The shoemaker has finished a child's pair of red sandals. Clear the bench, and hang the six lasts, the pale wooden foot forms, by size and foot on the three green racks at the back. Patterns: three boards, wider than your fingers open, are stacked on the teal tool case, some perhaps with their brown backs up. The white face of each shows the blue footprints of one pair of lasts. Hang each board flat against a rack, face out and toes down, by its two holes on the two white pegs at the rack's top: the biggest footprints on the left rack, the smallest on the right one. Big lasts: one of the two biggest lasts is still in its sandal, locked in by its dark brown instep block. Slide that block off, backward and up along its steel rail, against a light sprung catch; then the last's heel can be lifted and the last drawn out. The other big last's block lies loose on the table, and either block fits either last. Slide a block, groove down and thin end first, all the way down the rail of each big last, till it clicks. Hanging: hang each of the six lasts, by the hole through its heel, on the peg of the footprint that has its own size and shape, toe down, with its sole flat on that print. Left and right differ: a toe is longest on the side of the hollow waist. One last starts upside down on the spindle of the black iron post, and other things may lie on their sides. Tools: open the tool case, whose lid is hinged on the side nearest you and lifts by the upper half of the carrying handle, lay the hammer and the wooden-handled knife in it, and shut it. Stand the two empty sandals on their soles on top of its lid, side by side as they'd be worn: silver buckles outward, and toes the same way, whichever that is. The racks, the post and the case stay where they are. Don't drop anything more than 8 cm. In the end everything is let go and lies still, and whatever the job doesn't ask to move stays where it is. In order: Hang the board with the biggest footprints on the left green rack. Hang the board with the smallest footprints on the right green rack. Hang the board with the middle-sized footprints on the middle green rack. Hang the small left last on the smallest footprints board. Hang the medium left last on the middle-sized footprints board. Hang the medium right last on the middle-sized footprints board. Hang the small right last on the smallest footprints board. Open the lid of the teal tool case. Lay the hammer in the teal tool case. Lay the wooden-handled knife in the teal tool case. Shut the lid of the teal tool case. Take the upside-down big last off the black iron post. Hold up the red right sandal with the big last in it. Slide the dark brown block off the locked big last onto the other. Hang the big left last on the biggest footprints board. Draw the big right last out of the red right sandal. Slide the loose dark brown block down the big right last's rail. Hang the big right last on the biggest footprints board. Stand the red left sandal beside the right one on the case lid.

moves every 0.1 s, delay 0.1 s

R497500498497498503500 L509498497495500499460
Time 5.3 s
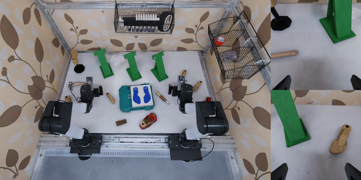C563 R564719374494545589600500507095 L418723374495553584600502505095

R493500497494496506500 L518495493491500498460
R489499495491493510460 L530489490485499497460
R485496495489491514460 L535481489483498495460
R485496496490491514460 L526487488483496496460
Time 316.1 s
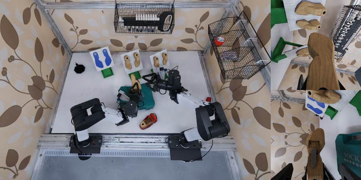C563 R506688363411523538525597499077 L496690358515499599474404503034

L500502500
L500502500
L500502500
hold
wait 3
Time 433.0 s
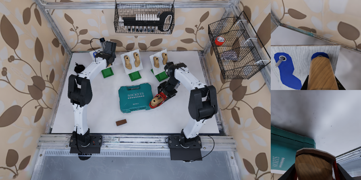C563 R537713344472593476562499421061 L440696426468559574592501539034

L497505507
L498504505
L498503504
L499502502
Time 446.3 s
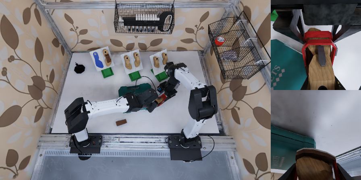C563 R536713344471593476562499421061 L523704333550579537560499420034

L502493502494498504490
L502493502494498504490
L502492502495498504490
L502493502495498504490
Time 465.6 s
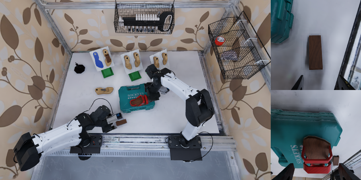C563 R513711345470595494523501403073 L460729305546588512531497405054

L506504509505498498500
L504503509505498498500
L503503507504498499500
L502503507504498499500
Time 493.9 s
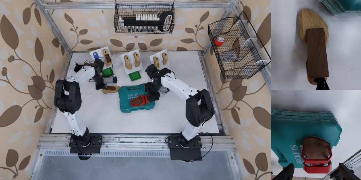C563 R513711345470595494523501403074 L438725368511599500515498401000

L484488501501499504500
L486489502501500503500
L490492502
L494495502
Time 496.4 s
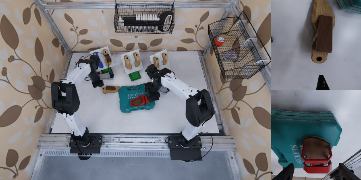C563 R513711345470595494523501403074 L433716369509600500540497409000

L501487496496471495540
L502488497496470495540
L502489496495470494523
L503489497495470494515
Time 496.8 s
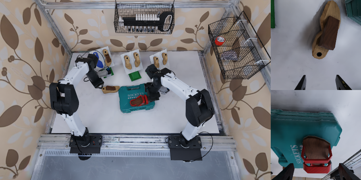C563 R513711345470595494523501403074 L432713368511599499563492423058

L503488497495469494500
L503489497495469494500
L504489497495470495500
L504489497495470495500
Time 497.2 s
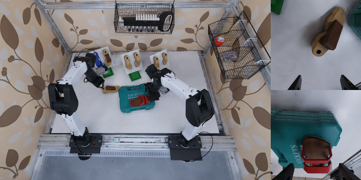C563 R513711345470595494523501403074 L431711367515599498582487444062

L504490498495470495500
L503490498495469495500
L503491498494469495500
L503491499494469495500
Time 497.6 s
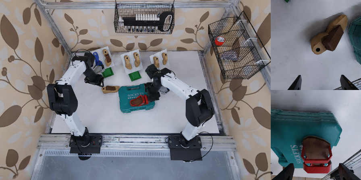C563 R513711345470595494523501403074 L432709367518598497594482470062

L504491499494470495500
L504492499494470496500
L504493499494470496500
L504494499496477497500
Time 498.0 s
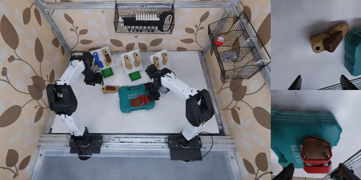C563 R513711345470595494523501403074 L432708367521598497598479498062

L503495499498485497500
L502495499499492498500
L502496499500495498500
L502497499500497499500
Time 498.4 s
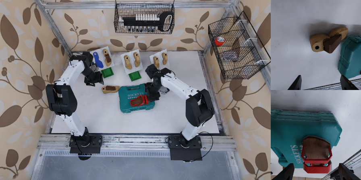C563 R513711345470595494523501403074 L432708367522598497597478509062

L502497499
L502497499
L502498499
hold
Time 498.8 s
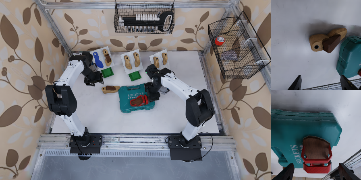C563 R513711345470595494523501403074 L432707367523597498597478511062

hold
hold
L501501500498493499500
L500500499496485498500
L501500500494478498500
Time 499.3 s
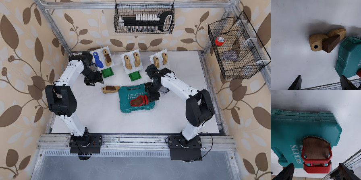C563 R513711345470595494523501403074 L433706367524597498596477516062

L501500500493474498500
L500500500493472498500
L499501500493471498500
L499502500493471499500
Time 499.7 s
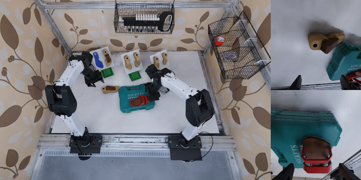C563 R513711345470595494523501403074 L433706367526597498588477541062

L499503501492471499500
L500505501492471499500
L500506501492470499500
L500508502492470499500
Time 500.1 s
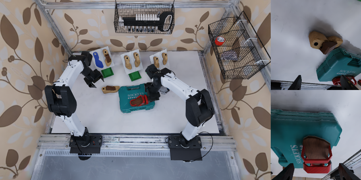C563 R513711345470595494523501403074 L434706367527596499574480565062

L500509502493470500500
L501509502493471500500
L501510503493471500500
L501510503493471501500
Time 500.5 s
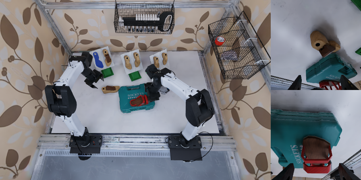C563 R513711345470595494523501403074 L434707367527596500552485584062

L501511503494470501500
L501513503493470501500
L501514503494471501500
L501514504494471501500
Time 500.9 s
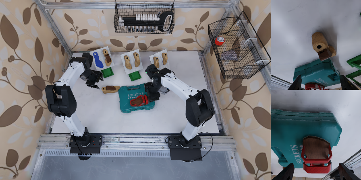C563 R513711345470595494523501403074 L434709368527596501526491596062

L501516504494471502500
L501517505494471502500
L501518505494471502500
L500518504495474502500
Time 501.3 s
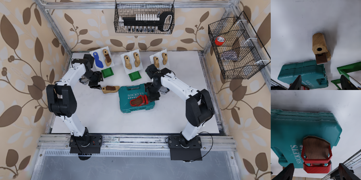C563 R513711345470595494523501403074 L435713369527596503499497600062

L499518503495478501500
L499518502496485502500
L500517502497491502500
L500519501498495502500
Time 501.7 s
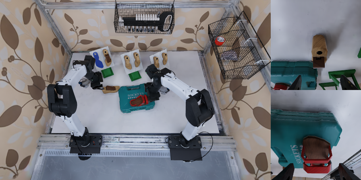C563 R513711345470595494523501403074 L436715370527596506481499598062

L501520500498497502500
L501522499497499502500
L500519499498499503500
L499517499497500503500
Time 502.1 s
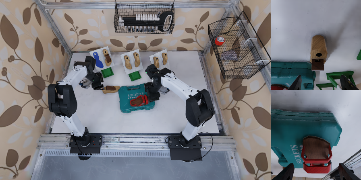C563 R513711345470595494523501403074 L436717371527596507479499598062

L499516497497500503500
L498515497497500503500
L498515497497500503500
L498515497496500503500
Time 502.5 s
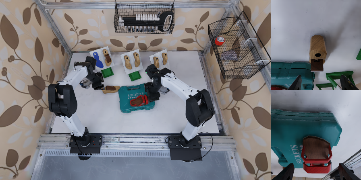C563 R513711345470595494523501403074 L437717370527596507479498598062

L498513497496500502500
L499510498497500501500
L499505499
hold
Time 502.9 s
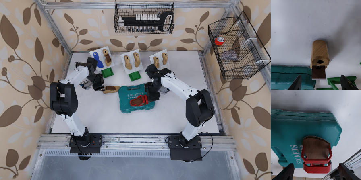C563 R513711345470595494523501403074 L436721370525597504479501598062

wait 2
L502509500
L504518501
L506524502500500501500
L507523503
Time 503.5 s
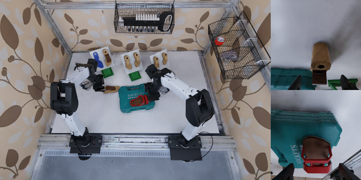C563 R513711345470595494523501403074 L437725369525597503479502598062

L506518505
L503510506503500500500
L502508506503499500500
L502508505
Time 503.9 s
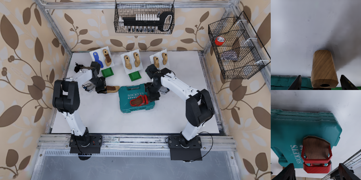C563 R513711345470595494523501403074 L438730370524597504479501598062

L503509504
L503509503
L503509503
L503509502
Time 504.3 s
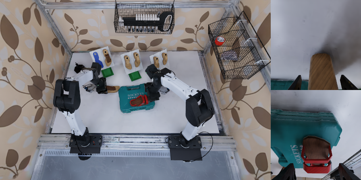C563 R513711345470595494523501403074 L439733370524597505479500598062

L502506502
L502503501
hold
hold
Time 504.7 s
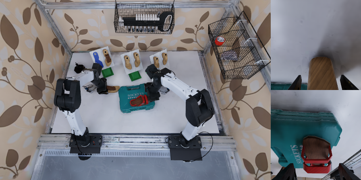C563 R513711345470595494523501403074 L439734371524597505479500598062

hold
hold
L500500500500500500460
L500500500500500500460
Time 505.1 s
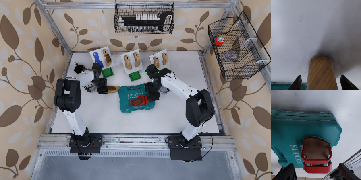C563 R513711345470595494523501403074 L439734371524597505479500598043

L500500500500500500460
L500500500500500500467
L500500500500500500467
L500500500500500500467
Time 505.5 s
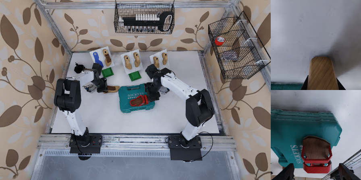C563 R513711345470595494523501403074 L439734371524597505479500598034

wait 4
L500492502502500500490
L500484504503500500490
L500472503503500500490
L500461503503500500490
L500456503504503501490
L500455506507505501490
L494459507508508504490
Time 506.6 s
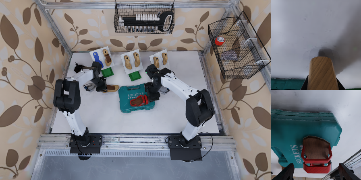C563 R513711345470595494523501403074 L439728371522597505479499598034

L486464509508511508490
L480462513510514511490
L477458517512517514490
L479456519513520515490
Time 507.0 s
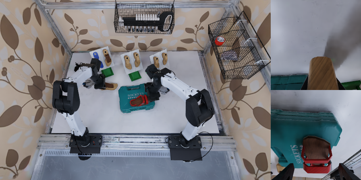C563 R513711345470595494523501403074 L435723373514599507491494599034

L481455520513521517490
L483456520513521517490
L484458520513521517490
L486458521512522517490
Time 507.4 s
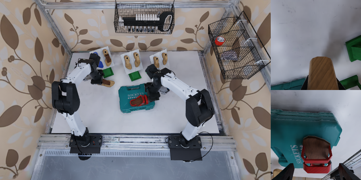C563 R513711345470595494523501403074 L431715379501599515510485598034

L488457522513523518490
L490456525513523518490
L491458525513523518490
L492459526513523518490
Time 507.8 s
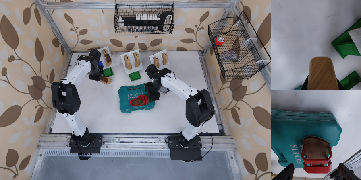C563 R513711345470595494523501403074 L429708384491597523533481592034

L492462527512523519490
L493463529512523519490
L495463532513523519490
L495465535513523519490
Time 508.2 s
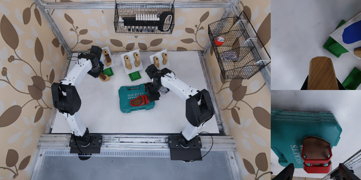C563 R513711345470595494523501403074 L428701389482593533555482581034

L496468536513523519490
L497469539513523519490
L498469540513523519490
L498468543514523519490
